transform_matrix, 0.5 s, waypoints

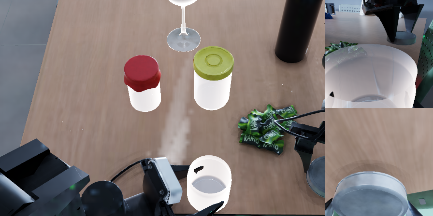R 339 -229 49, -20 6 -98, -32 -95 1, 73. L 318 -21 36, 43 -90 -3, -90 -43 -1, 69. Camera -1 5 705, 58 6 -81, 4 -100 -5
right matrix: 0.927 -0.316 -0.202 0.339 -0.310 -0.949 0.062 -0.229 -0.212 0.005 -0.977 0.049; gripper: 0.073
left matrix: 0.004 -0.904 0.427 0.318 -0.030 -0.427 -0.904 -0.021 1.000 -0.010 -0.029 0.036; gripper: 0.069

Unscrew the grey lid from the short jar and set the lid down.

right matrix: 0.933 -0.309 -0.184 0.345 -0.301 -0.951 0.067 -0.238 -0.195 -0.007 -0.981 0.015; gripper: 0.032
left gripper: 0.028
